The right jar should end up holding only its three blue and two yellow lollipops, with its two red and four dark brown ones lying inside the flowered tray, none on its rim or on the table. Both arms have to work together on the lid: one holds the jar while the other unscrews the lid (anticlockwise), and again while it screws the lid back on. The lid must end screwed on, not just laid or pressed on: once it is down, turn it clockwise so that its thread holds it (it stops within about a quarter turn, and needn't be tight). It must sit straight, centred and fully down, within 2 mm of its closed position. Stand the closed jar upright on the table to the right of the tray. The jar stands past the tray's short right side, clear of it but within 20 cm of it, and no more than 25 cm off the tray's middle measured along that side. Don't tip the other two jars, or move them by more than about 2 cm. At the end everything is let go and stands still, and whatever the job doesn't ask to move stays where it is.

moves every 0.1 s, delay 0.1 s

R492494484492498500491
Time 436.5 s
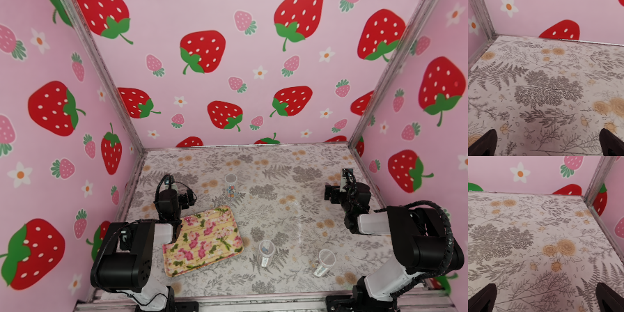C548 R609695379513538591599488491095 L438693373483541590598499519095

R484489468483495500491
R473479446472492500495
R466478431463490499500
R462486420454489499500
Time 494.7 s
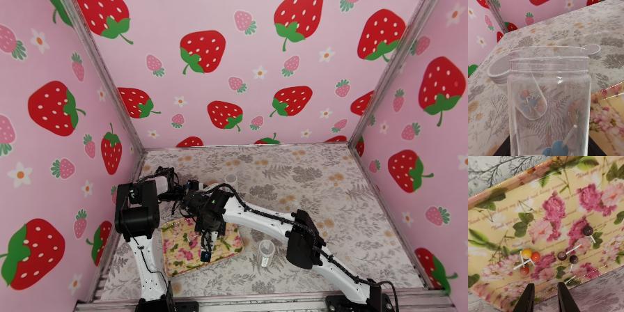C548 R474700327481598506402481505024 L474696368594528516507530405054

R514516499497499491500
R513519499497500491500
R512519499498500492500
R510517500498500493500
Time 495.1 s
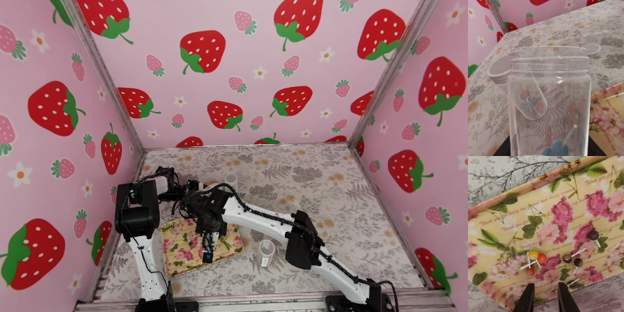C548 R476701327485599505401485504024 L474696368594528516507530405054

R507512501499500495500
R505508501499501497500
R502503502
R499498502
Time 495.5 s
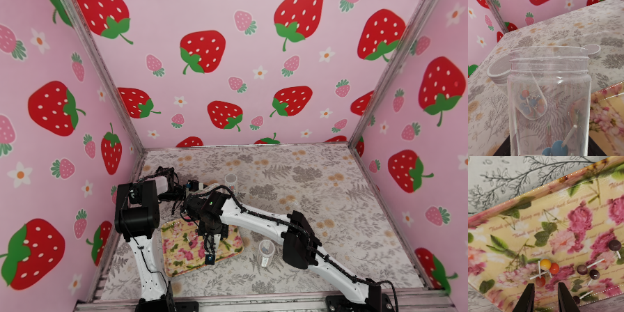C548 R478705327490599504401490504024 L474696368594528516507530405054

R498497501
R498497500
R498497500
R498497500
R498497500
R498497500
R498497500
R498497500
R499497500
R499497500
R496506502501499502500
R493514504502498503500
R495520503501498502500
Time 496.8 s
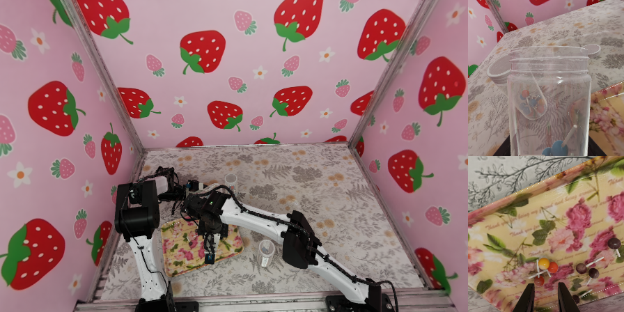C548 R477708327489599504401489504024 L474696368594528516507530405054

R497518502
R497512502501498501500
R498509501
R497504502
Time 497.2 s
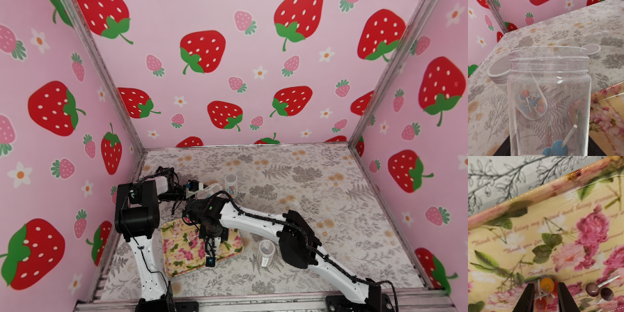C548 R477712328489599505401488504024 L474696368594528516507530405054

R498506501
R501508500
R502510499
R503509501
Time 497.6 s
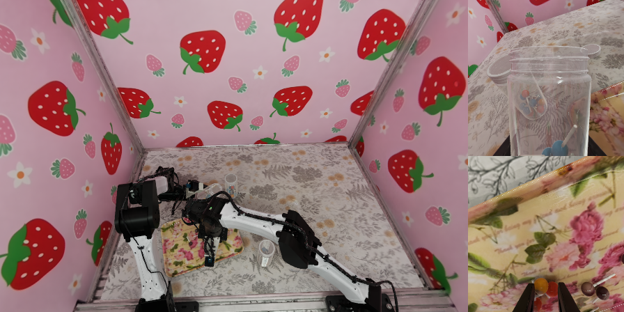C548 R477714328488599505401488504024 L474696368594528516507530405054

R502505504
R501503504
R502502503
R501502502
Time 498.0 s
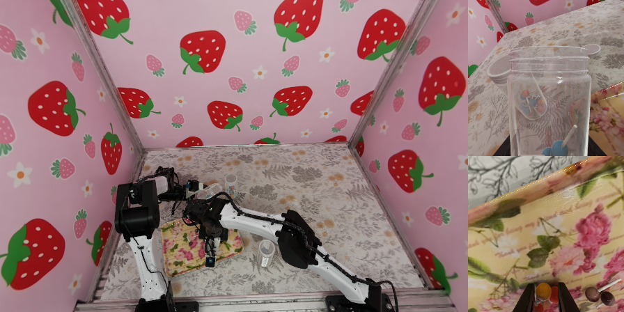C548 R477714328488599505401488504024 L474696368594528516507530405054

R501502502
R501503502
R501502502
R501503501
R501502501
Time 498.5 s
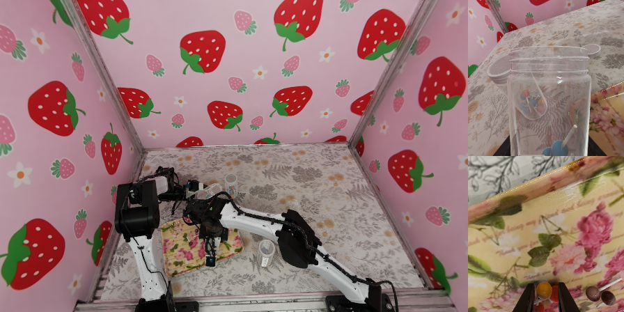C548 R477714328488599505401488503024 L474696368594528516507530405054

R500502500
R500502500
R500502500
R500502500
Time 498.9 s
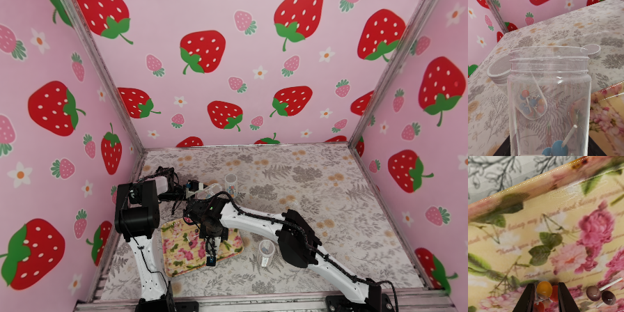C548 R477714329488599505401488502024 L474696368594528516507530405054

R500502500
R500502500
R500502500
R501503500
R501503499
R501503499
R501503499
R502504499
R502505498
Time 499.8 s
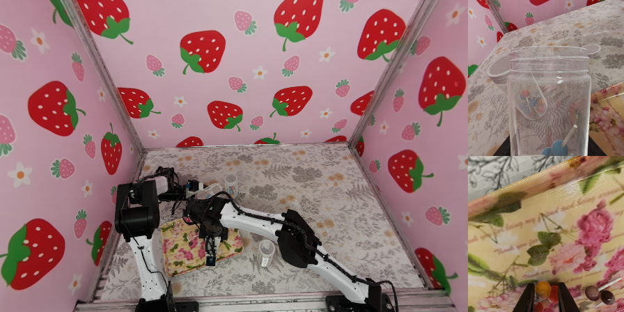C548 R477714329488599505401488502024 L474696368594528516507530405054

R502505498
R502504498
R501502499
R501502499
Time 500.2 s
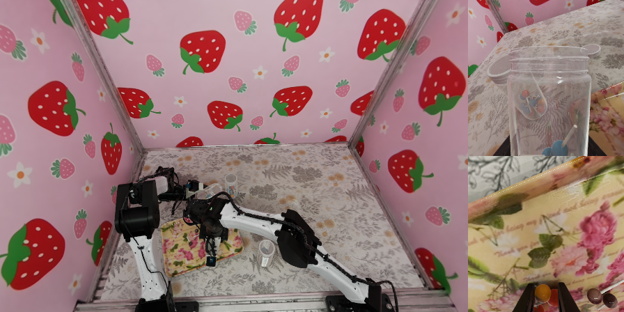C548 R477715329488599505401488502024 L474696368594528516507530405054

R501502499
R501502499
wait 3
R500499499499500500495
R500499499499500500495
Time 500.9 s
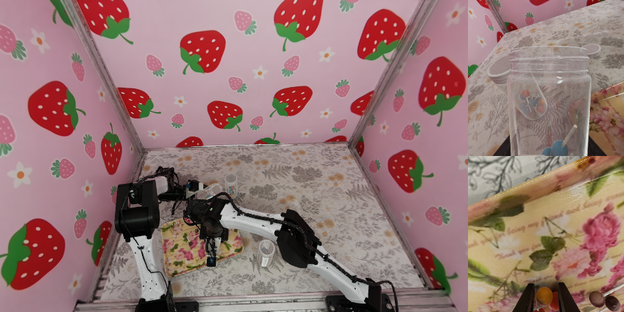C548 R477716329489599505401488502023 L474696368594528516507530405054

R500499499499500500490
R500499499499500500490
R500499499499500500492
R500499499499500500494
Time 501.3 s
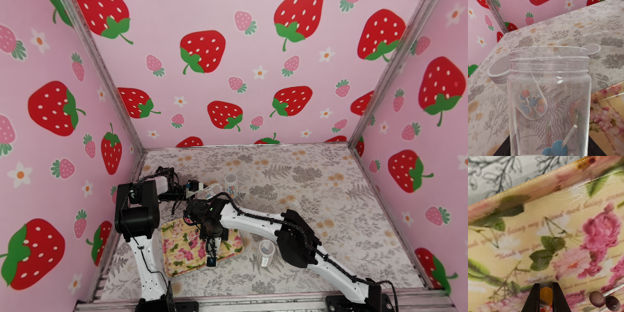C548 R477716329489599505401488502013 L474696368594528516507530405054

R500499499499500500495
R500499499500500500495
R501497492500500500505
R503494485
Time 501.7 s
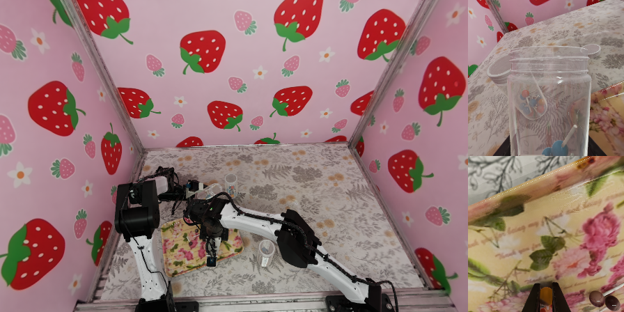C548 R477716329488599505401488503013 L474696368594528516507530405054

R506486480
R509478476
R508469478
R505459484
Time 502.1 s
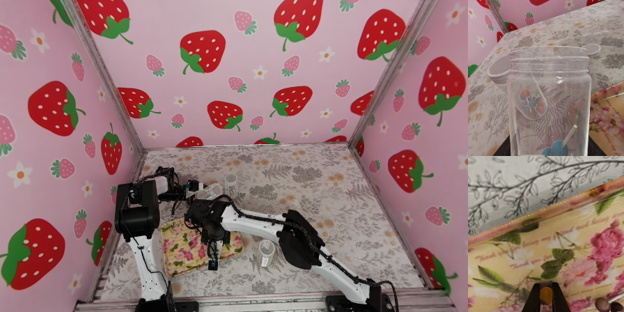C548 R480715323491600503400491502013 L474696368594528516507530405054

R503461492
R501468496502501503500
R499475497502500503500
R498479498502500503500
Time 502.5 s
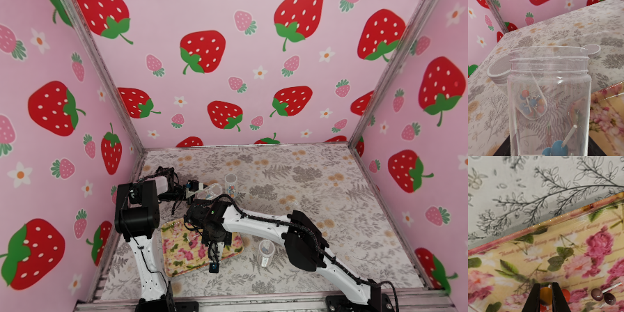C548 R481711322492600503400492503013 L474696368594528516507530405054

R496479499502500503500
R495479499502500504500
R495480499502500504500
R497485499502500503500
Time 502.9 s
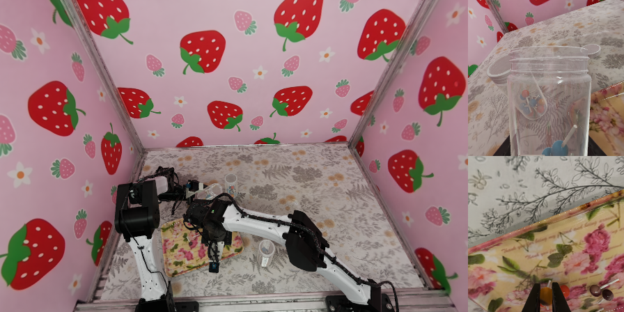C548 R481706322490599504401490503013 L474696368594528516507530405054

R499492499
hold
R501504501
R501505501
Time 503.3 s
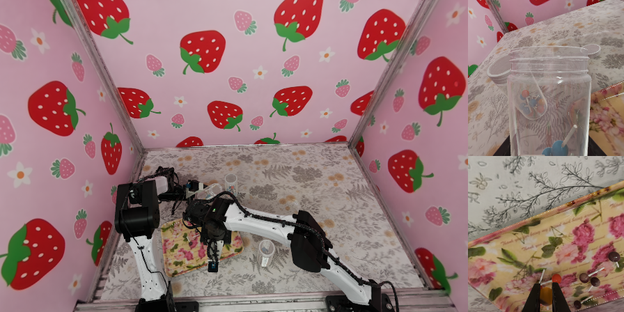C548 R480704321488599505401488503013 L474696368594528516507530405054

R501505501
R501504501
R501504501
R501504501
R501504501
R501504500
R501504500
R503492505499505503500
R506481510499510506500
R508465521498521514500
R508448532499529522500
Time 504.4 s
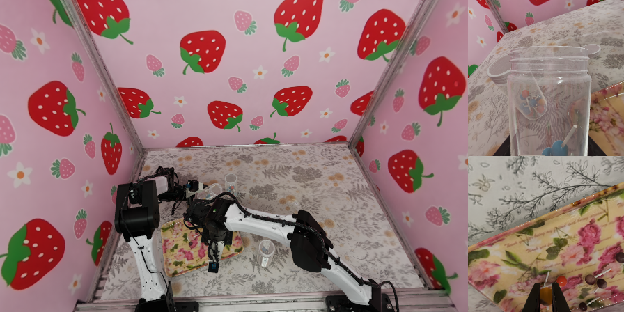C548 R483703324487599505402486514013 L474696368594528516507530405054

R507437540499536528500
R503436542499538531500
R501441539498538531500
R500446537498538531500
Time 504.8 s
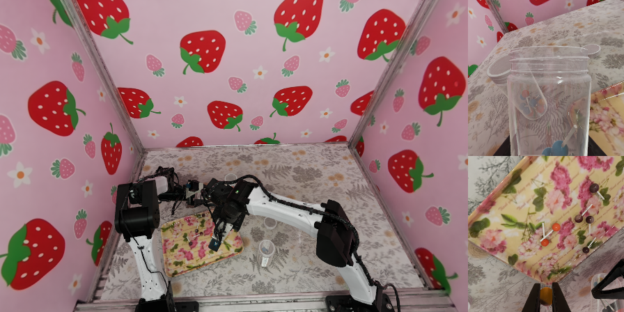C548 R488687335469594513417466545013 L474696368594528516507530405054

R499447539498538531500
R499444542498538532500
R487453550499530527500
R478465556500522522500
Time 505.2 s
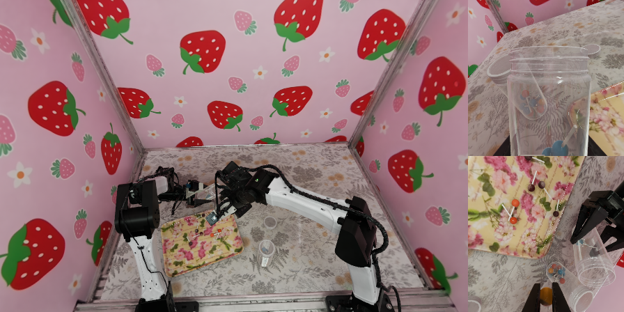C548 R491675347455585525449452571013 L474696368594528516507530405054

R469482554501513515500
R466503548500506510500
R474520529498502505500
R482524515498500503500
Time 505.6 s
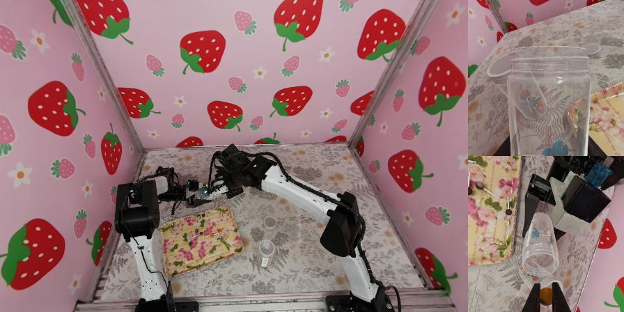C548 R482674362450580531462447576013 L474696368594528516507530405054

R489513507499500503500
R491501506501500505500
R491500506501500505500
R491500505501499504500
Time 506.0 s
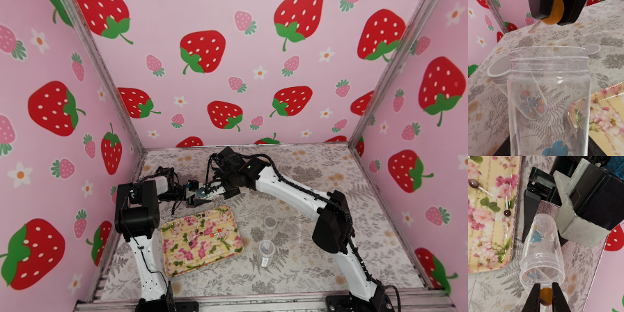C548 R481676362450581531462447576013 L474696368594528516507530405054

R492499505500499504500
R492499505500499504500
R493499505501500504500
R494499505501500503500
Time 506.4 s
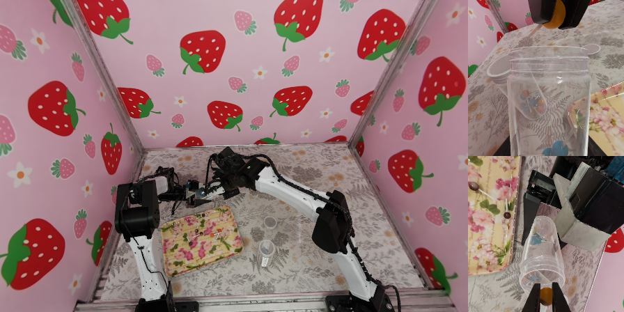C548 R480676363448580530463447576013 L474696368594528516507530405054

R497498504
R499499502
hold
hold
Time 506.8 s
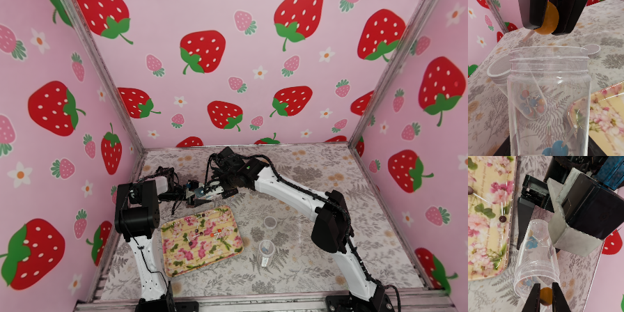C548 R479676363447579531464446576013 L474696368594528516507530405054

hold
hold
R500500501500500500514
R500499500500500500511
R500500500500500500507
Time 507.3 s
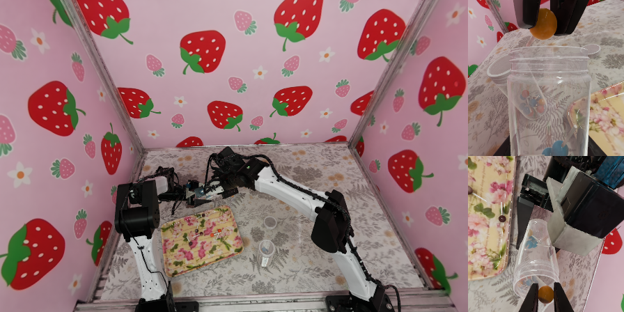C548 R479676363447579531464446576024 L474696368594528516507530405054

hold
hold
hold
R511491496
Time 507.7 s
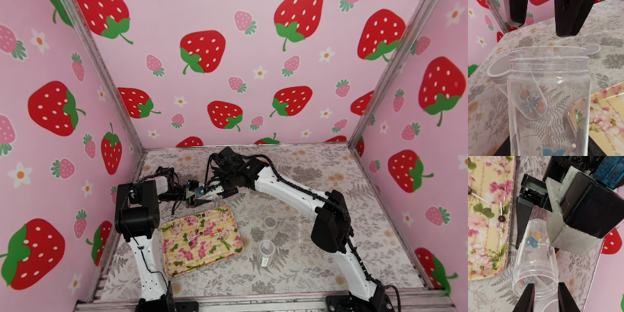C548 R479676363447579531464446576024 L474696368594528516507530405054

R522482492
R545489484497505499500
R564491477495511499500
R563498477491521498500
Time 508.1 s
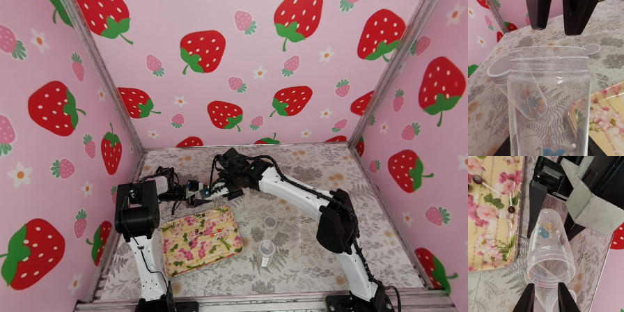C548 R494679359453584528467454582024 L474696368594528516507530405054

R551503483489530498500
R542515488485537496500
R546528484481541493500
R552531481478543491500 L508500490497498499490
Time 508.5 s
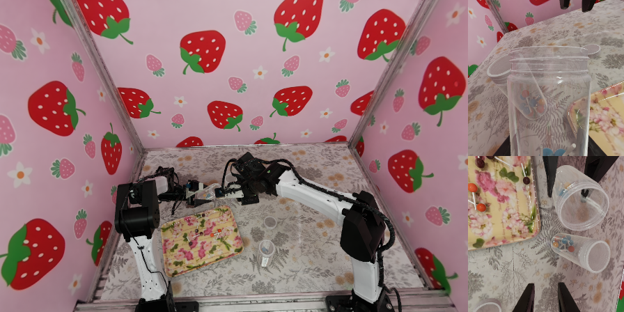C548 R504683356463588530490465593024 L474696368594528516507530405054

R555531480478544490500 L517500481495496498490
R557531480477544489500 L526498471492494497490
R557533478477544489500 L530492474494493496490
R556536476476544488500 L529489480496491496490
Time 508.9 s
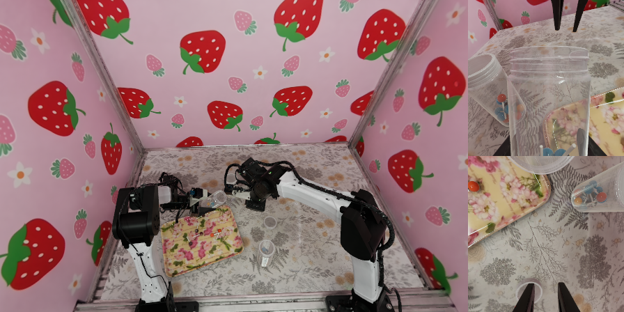C548 R517691353480596522529484594024 L481698356595528516511519402054

R556540474475543487500 L527490484495490496490
R548536475477536488500 L527490486496488496490
R540530475480530490500 L527489487496488496490
R527518479486519493500 L528487486496487496490
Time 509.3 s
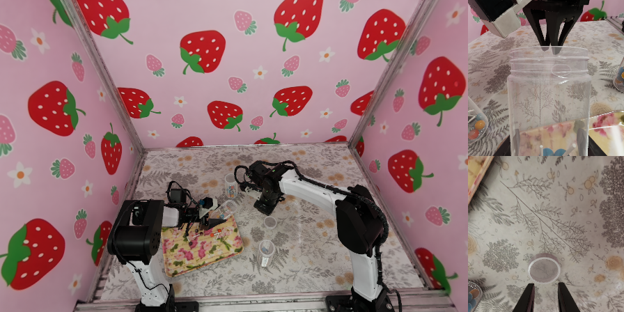C548 R530701351494600508562497578024 L491699344595526518517506402054

R517510482491510495500 L528484488497486496490
R511506484493504495500 L525483491499486496490
R510506485494502495500 L521483494500486495490
R510506486495500495500 L511484504502487496490
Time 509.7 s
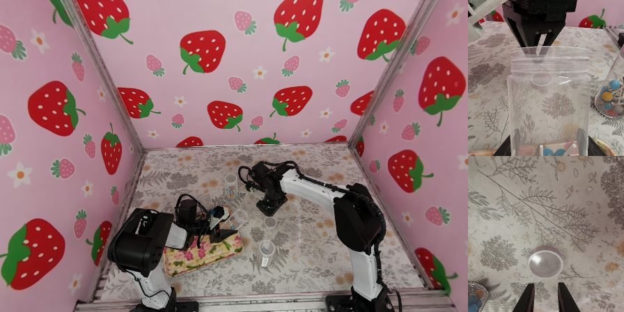C548 R532702349496600504569500572024 L502699334594527522524496403054

R510505487495500495500 L504485511504489496490
R509505489496499496500 L499484515506491497490
R507503492497499497500 L499486513506494498490
R504501495 L498489510506495498490
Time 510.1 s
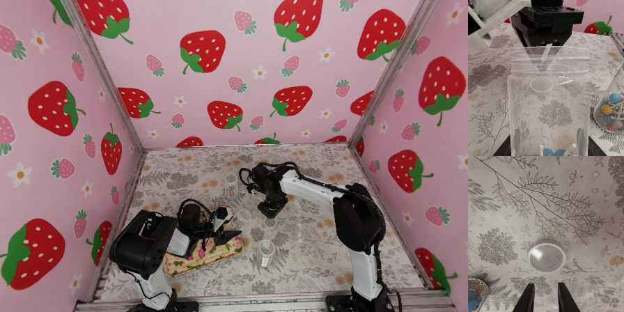C548 R535703346499600500569500572024 L502697335593525527529495404054

R501500498 L498491509506496499490
L499492507505497499490
L499494504504498499490
L500496502
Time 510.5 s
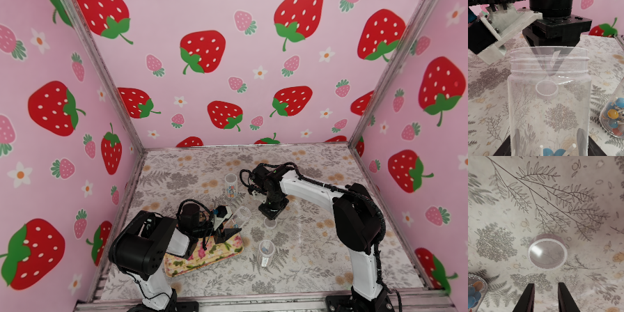C548 R535703346500600500569501572024 L502695337592524530531498405054

hold
hold
hold
hold
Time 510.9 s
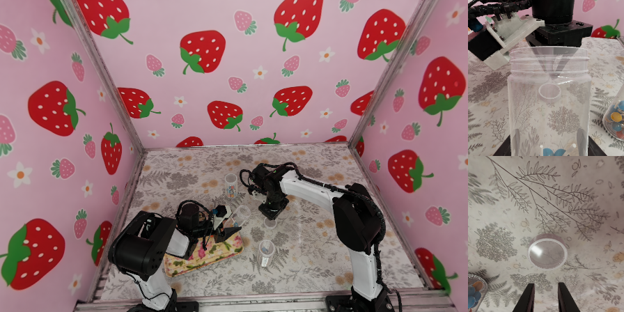C548 R535703346500600500569501572024 L502694337592522531532500405054

hold
L500502499
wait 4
R498506504502500501540
R496513507503500502540
R496522506503500502532
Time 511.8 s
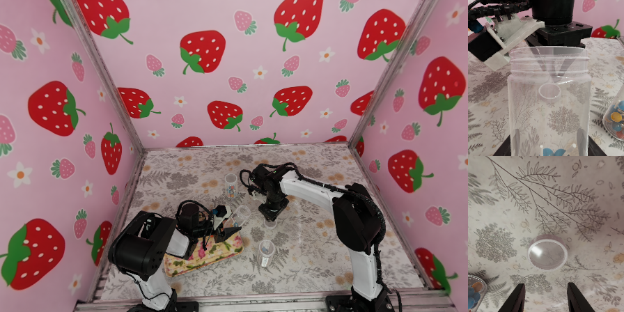C548 R535705346499600500569500572063 L502694337592522531532500405054

R496526506502500502511
R497527504501500501506
R498525503
R498521503500500500500
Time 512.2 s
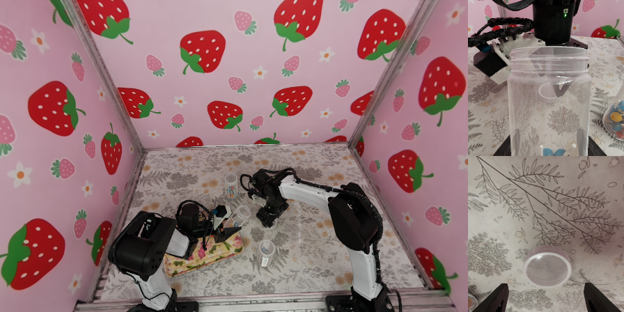C548 R535712346499600501569500572073 L502694337592522531532500405054

R498517503
R498515502
R500514500499500499500
R500511499
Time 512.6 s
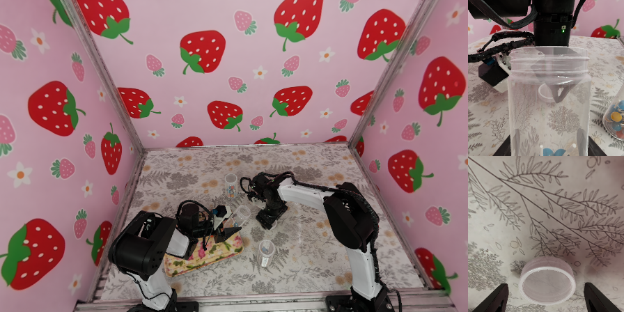C548 R535715346499600501569500573073 L502695337592523531532500405054

R500508501
R499506501
R499505501
R499505501
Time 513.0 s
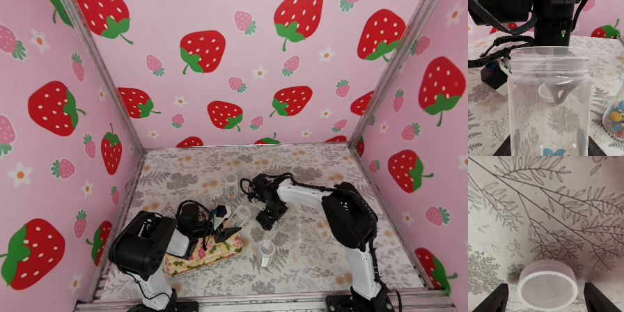C548 R535717346499600500569500573073 L502695337592523531532500405054

R500505501
R500504501
hold
hold
hold
